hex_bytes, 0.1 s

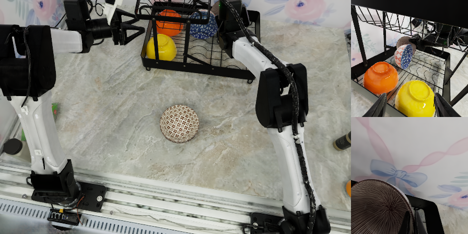R 213 609 698, 32 33 89, 86 -50 -13, 7. L -125 573 600, 95 13 30, 32 -16 -94, 63. Camera 718, 0 91 42, 100 0 0

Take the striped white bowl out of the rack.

80D8457DC7FE80A805FFF8008008008008008004F7
